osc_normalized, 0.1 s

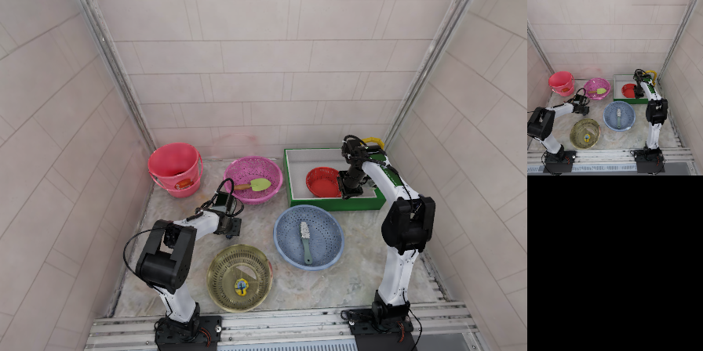R 415 -263 146, 10 2 -99, 99 4 10, 36. L 348 188 21, 35 -15 -93, 19 98 -9, 57. Camera -126 82 909, 65 -3 -76, -4 -100 1

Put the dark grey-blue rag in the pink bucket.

[0.000, 0.000, 0.000, 0.000, 0.000, 0.000, 0.23, -0.006, -0.002, -0.011, 0.002, 0.007, -0.006, -0.11]
